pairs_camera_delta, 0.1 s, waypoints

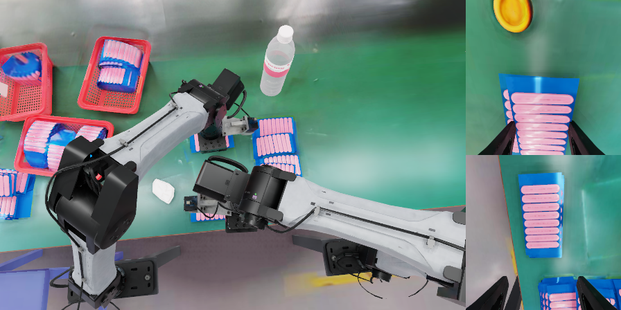R 6 115 608, -17 26 95, -4 -96 26, 72. L -53 -44 723, 0 22 98, 14 97 -21, 56. Camera 700, 0 -26 -97

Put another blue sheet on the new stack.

R: position x=+20 y=-15 z=-17 rotation rx=+0.0 ry=-1.9 rz=-0.8 grip=+1 | L: position x=-6 y=+13 z=+9 rotation rx=-3.3 ry=-0.7 rz=+0.6 grip=-6
